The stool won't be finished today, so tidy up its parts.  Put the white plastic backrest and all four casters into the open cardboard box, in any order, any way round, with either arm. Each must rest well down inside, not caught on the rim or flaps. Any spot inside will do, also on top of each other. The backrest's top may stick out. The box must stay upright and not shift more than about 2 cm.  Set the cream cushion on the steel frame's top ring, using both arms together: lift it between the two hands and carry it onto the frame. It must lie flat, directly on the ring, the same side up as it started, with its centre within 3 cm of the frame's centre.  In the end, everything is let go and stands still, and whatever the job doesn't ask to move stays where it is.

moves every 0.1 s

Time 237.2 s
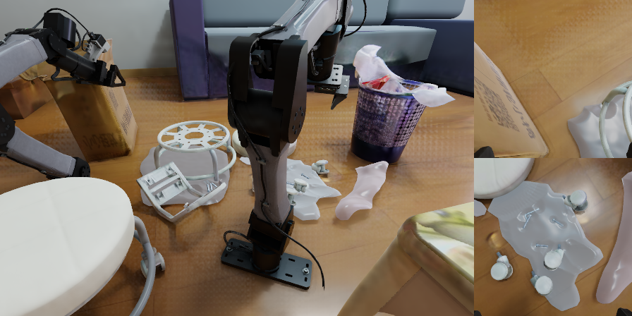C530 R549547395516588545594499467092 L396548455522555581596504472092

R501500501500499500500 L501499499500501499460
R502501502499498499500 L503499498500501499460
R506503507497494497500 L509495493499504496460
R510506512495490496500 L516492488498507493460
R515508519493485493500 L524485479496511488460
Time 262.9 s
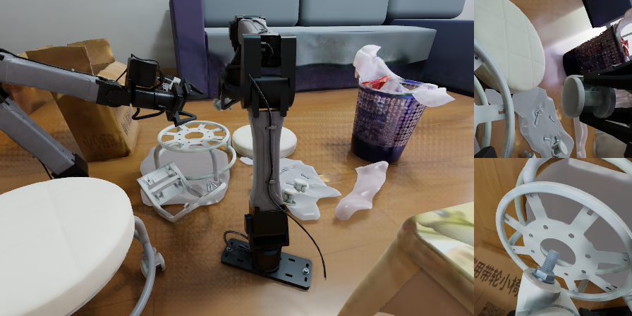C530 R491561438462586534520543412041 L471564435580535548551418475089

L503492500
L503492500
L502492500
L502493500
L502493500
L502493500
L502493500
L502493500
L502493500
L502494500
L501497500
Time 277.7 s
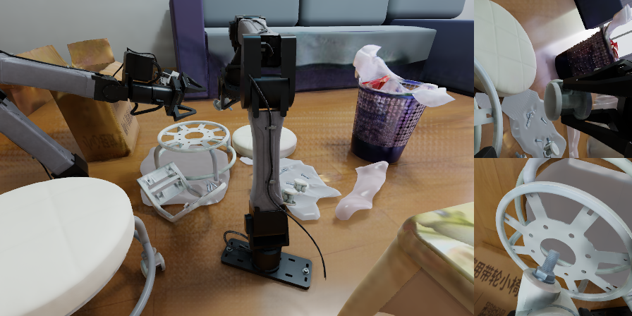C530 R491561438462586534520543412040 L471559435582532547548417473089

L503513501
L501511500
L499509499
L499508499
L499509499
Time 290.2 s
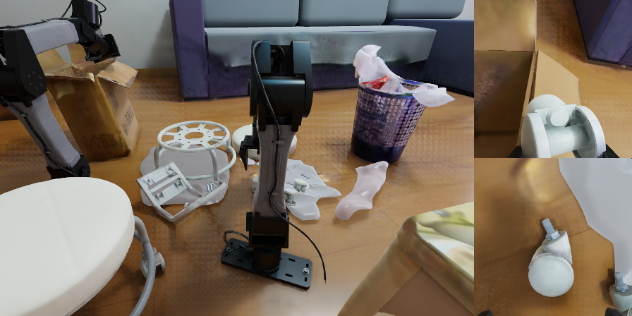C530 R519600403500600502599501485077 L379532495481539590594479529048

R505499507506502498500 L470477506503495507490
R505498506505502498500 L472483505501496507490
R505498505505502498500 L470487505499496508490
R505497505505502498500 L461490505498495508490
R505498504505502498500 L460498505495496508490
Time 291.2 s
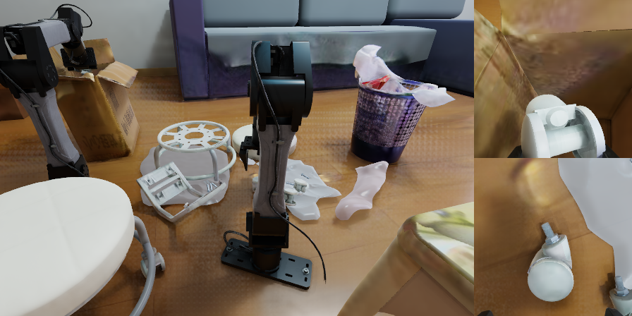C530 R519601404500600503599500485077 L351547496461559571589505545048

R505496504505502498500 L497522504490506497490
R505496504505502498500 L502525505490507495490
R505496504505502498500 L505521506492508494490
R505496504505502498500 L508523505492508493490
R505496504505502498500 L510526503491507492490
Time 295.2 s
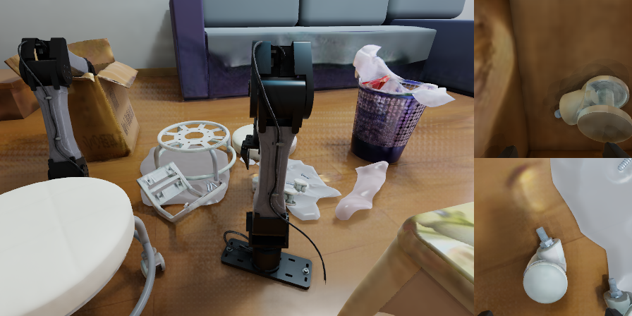C530 R520600404502600506599499484077 L360605470490599497596510526060

L513503499498501493500
L513503499498501493500
L513503499498501493500
L513503499498501493500
L511502499499501494500
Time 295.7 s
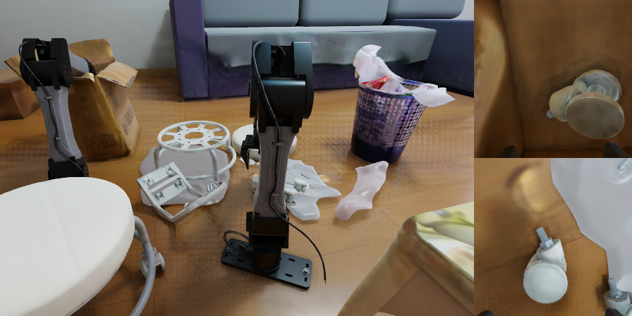C530 R520600404502600506599499484077 L361606470493600496596508526060

L508500499499500496500
L505499500
L503499500
L502499501
L502499501
L502499501
L502499501
L502499501
L502499501
L501499501
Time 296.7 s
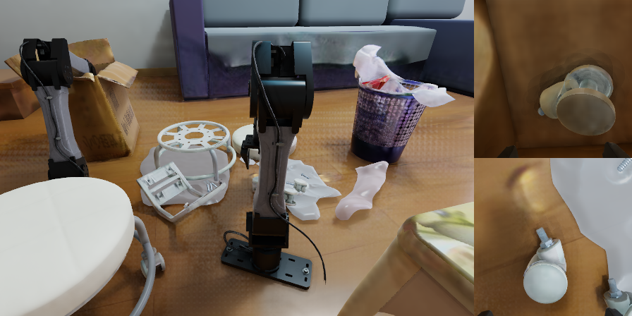C530 R520600404502600506599499484077 L363606470496600494597505525060

L501499502
L500499502
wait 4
R499503500 L499497504502500500500
R499505500 L498495506504500500500
R499514500 L495487517510499501500
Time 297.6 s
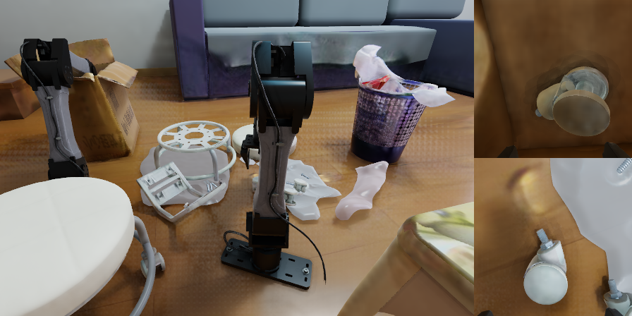C530 R520600405502600507599499484077 L363606470496600495597505525060

R499524499 L492480529516499502500
R498532497 L488471540522498503500
R498537494497500500500 L485466547526498504500
R498533496496500500500 L485467542525498504500
R498531496496500500500 L485462542526498505500
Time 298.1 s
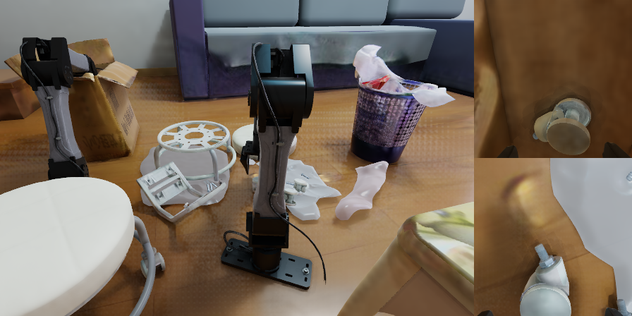C530 R520606406502599510599500483077 L362601480496599509597502525060

R499530496496499500500 L482456544529497505500
R498529493495499500500 L482453542528497506500
R498525492494499500500 L480446542530497506500
R499522492494499500500 L480442542531496507500
R498520491494499500500 L481443539530496506500
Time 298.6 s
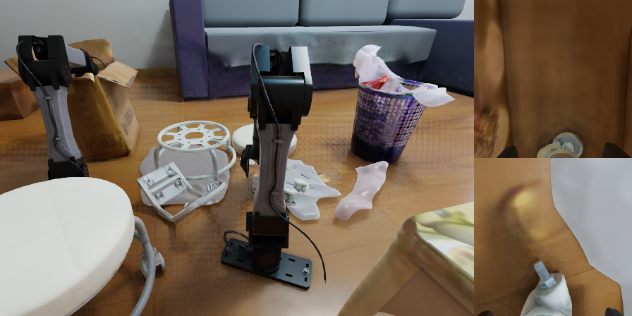C530 R520609407502599512599500483077 L360593490492595530597500526060

R498519489494499500460 L480438538530496507500
R498519488493499500460 L479433537531496508500
R498518487493499500468 L480434534530496508500
R498518487493499500488 L480429531531496508500
R498518487493499500494 L479425530531496509500
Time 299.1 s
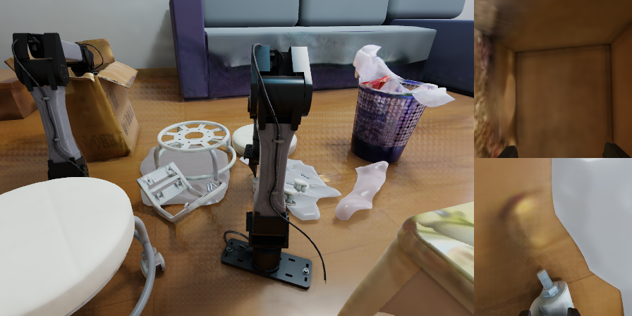C530 R520610408502599513599500483026 L357582499488587548596498527060

R498518486492499501500 L481434524527496508500
R498518485492499501500 L482436522526496508500
R498518485492499501500 L481432519526496509500
R498518485492499500500 L480424519529496510500
R498518485492499500500 L481429516526496509500
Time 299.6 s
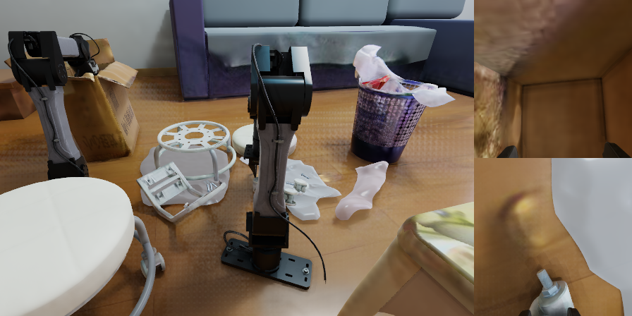C530 R520610408502599513599500483026 L355571504484578561596498527060

R498518485492499501500 L481429514526495509500
R498514485492499501500 L482425513527495510500
R498511486492499501500 L483419512529495511500
R498511486492499500500 L484425510526495510500
R498509487492499500500 L484425508526494510500
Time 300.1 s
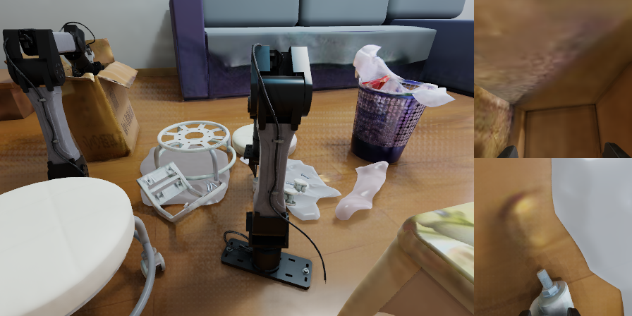C530 R520610408502599513599500483026 L354560507482567571596498527060

R498491488493499501500 L489414506530494510500
R498491489493499501500 L490424504527494509500
R498476491494499501500 L494411503531494509500
R498483489494499501500 L494424502527494508500
R496473489494502502500 L509419500530496506500
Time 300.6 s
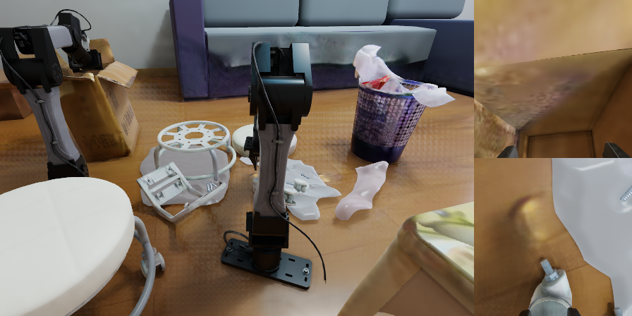C530 R520603409502599512599500483026 L354547508478554581596497528060

R495466490495504503500 L522412498533498503500
R495474490495504503500 L518422496529497503500
R492481493496507504500 L521432493527498500500
R489491494495509506500 L521446492523498497500
R487491500496512507500 L529453492522500495500
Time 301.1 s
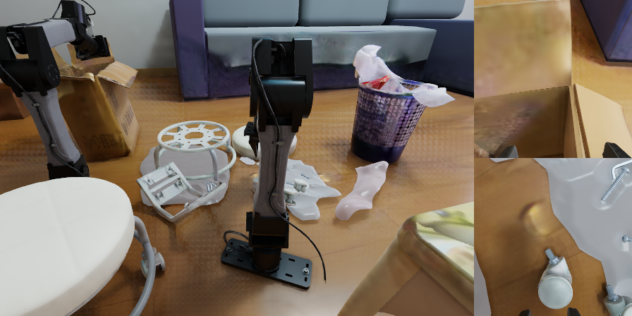C530 R521592411502599514597501476026 L365533508482540590597491523060

R489494501497510507500 L521456493520499496500
R487497503496510508500 L521457490520499495500
R485500503495511509500 L523459488519500494500
R484498508496513510500 L532462486519502492500
R485502505495510509500 L524461489518501494500
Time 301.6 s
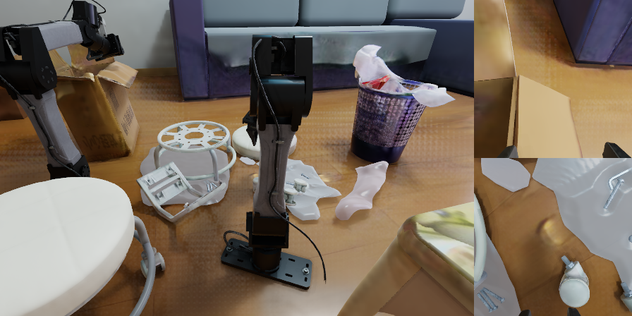C530 R519585416499598521591510460026 L382532505494536593597480513060

R484502505495510509500 L522464488517500492500
R483502506495511510500 L523466487516501491500
R481499509496512511500 L531471484515503490500
R483502507495510509500 L523468486516501492500
R483502507495510510500 L523469485515502491500
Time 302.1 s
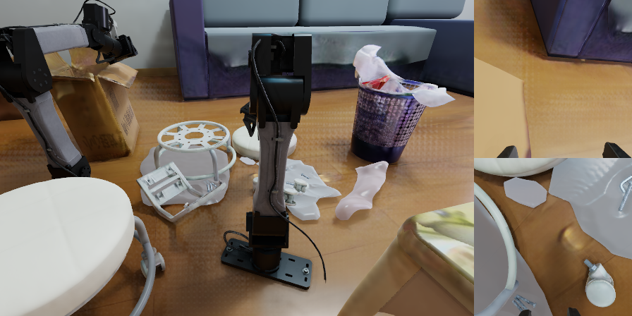C530 R517581420494597525583519447026 L396533502506535594596471505060

R482502507494510510500 L523470484515502490500
R481499509495512511500 L529473482514503489500
R483502507495509510500 L522471485514502490500
R483502506494509510500 L521471484513502489500
R482502507494510511500 L521473482512502488500
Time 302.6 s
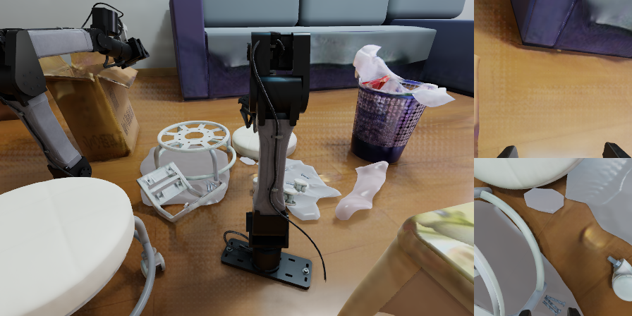C530 R514576424490595528573526437026 L408536497516535592593463498060

R481500510494512512500 L528476479511504488500
R482503507494509511500 L521474483512503489500
R482503506494509511500 L520475482512502489500
R481503507494510512500 L521477480511503488500
R480500509494511513500 L527479476510505487500
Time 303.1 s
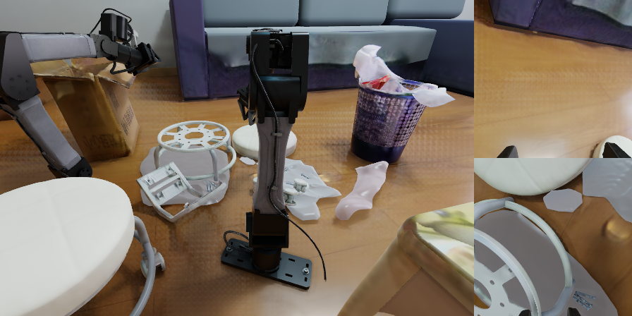C530 R512572428485594532560534428026 L422540489528537589589455490060

R482502508494508511500 L518474482511503488500
R482503507493508511500 L517475482510503487527
R481503507493509512500 L520477479509503486527
R479501509493510513500 L526481474508505486514
R481504506493508511500 L519478479509504487500
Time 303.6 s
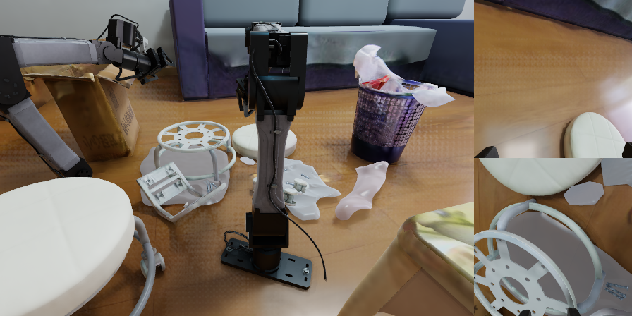C530 R508566433479591537543542420026 L435545479541538583583447483086

R481503507493508512500 L515478480508503486500
R481503507492508513500 L516479478507504486500
R480501509493510514500 L523482472506506485500
R481504507493507512500 L517479478507504486500
R478505505492506511500 L516480478507504486500
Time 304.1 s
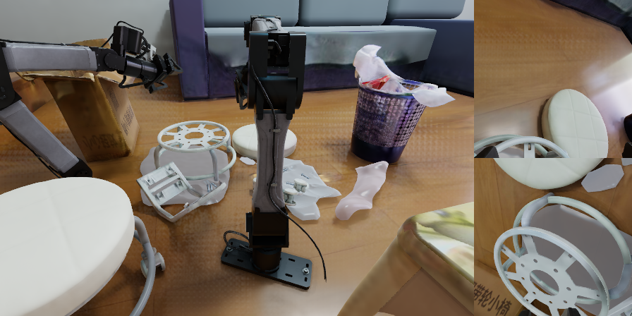C530 R505561436474588540527546416026 L444549469551540576577440480086

R476504506492505511500 L516482476506504485500
R474504506492505512500 L520484470505506485500
R478507504492503510500 L514480477506504485500
R475510500492500508500 L513480477505504485500
R472512498492497507500 L513482475504505485500
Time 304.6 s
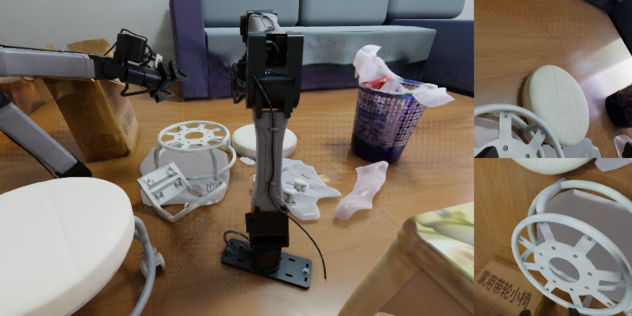C530 R501558439469586542517548414026 L451554459560541569572434477086

R467513496493495506500 L517486468502507484500
R472514497493495505500 L513483476503505485500
R478515498493495504500 L512483475503505485500
R483515499494496503500 L513484473502506484500
R484515499494496503500 L515488466501507484500
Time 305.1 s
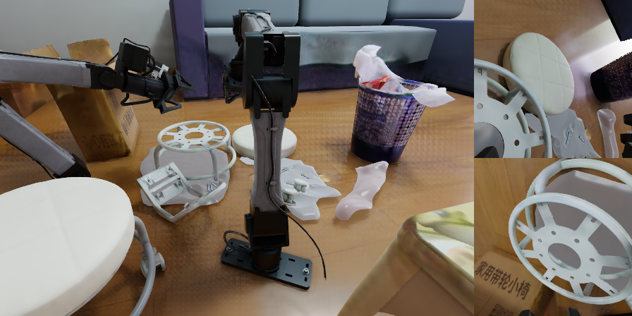C530 R494557438466585539518547414026 L459560445570543557565428476086

R484515499494496502500 L511483475502505485500
R486515499494496502500 L512483480501504485500
R489515500494496502500 L512483484501503485500
R490516500494497502500 L513486483501504485500
R490516500494497502500 L512485486502504486500
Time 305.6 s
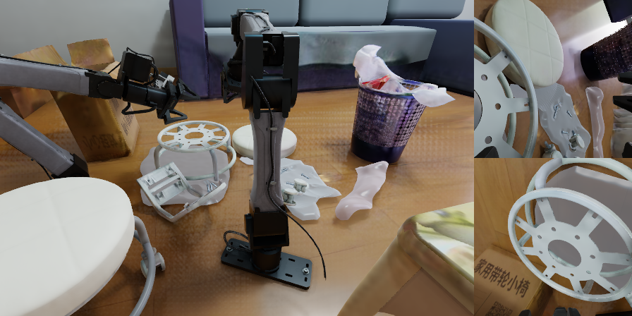C530 R493557437465585539519547414026 L464565435576545548560423477086

R490516500494497502500 L512482494503502486500
R490516500494497502500 L513479500505501487500
R490516500494497502500 L513480504505500488500
R490516500494497502500 L512483505505500489500
R491516500494497502500 L511482505505499489500
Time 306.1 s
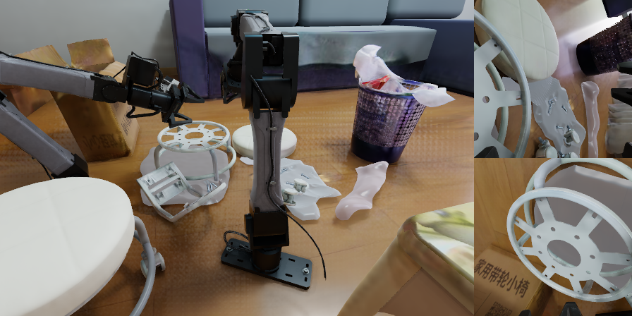C530 R493558438465586538519546413026 L468567433578544545558422477086

R492514500495497502500 L511479505505499488500
R494509499497497501500 L510479506505499489500
R495505498498498501500 L509478508506499489500
R496505498 L506476507506499489500
R496505498 L505473506507499488500
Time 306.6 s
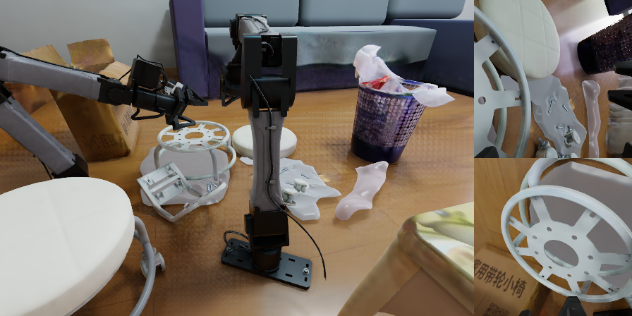C530 R492560438464586536519545413026 L470569433578545544558421478086

R496505498 L504472505507499488500
R496505498 L503473505507499489500
R496505498 L503474505506499489500
R497505498 L503475505506499489500
R498505499 L503475505506499489500
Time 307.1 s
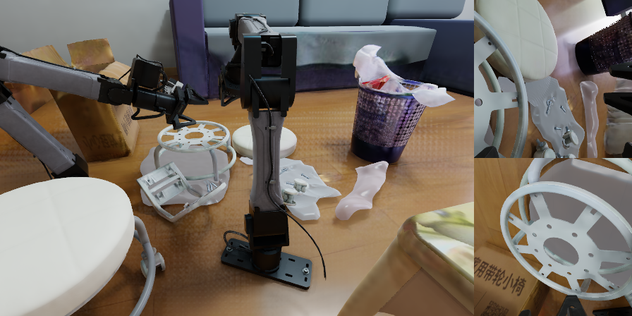C530 R491560438463586535519545413026 L471569434578544544557421477086

R499505499 L503475505506499489500
R500505499 L502475505506499490500
R500504499 L502476505506499490500
R500503499 L502477505506499490500
R500503499 L502478504505499491500
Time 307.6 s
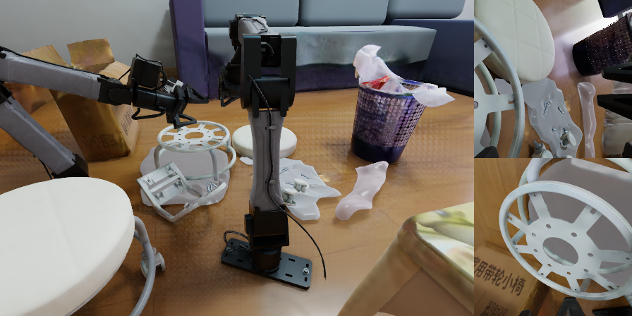C530 R491560438462586535519544412026 L471567434579542545556420476086

R500503499 L501479504505499491500
R500503499 L501479504505499491500
R500503499 L501480504505499492500
R501503499 L501480504505499492500
R501503499 L501480504505499492500
R501503499 L501480504505499491500
R500503499 L501479504505499491500
R501503499 L501481504505499492500
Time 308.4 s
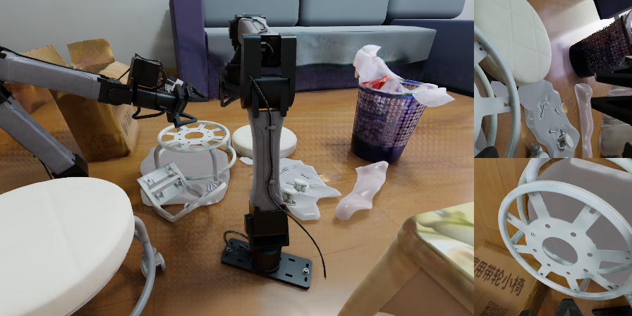C530 R491560438462586535520544412026 L471566434580540545554420476086

R501503499 L500483503504499493500
R500503499 L500484503504499493500
R501503499 L500485503504499494500
R501503499 L500485503504499494500
R501503499 L500484503504499494500
R502504498499499499540 L500485503504499494500
R503505497500498498540 L500485503504499494500
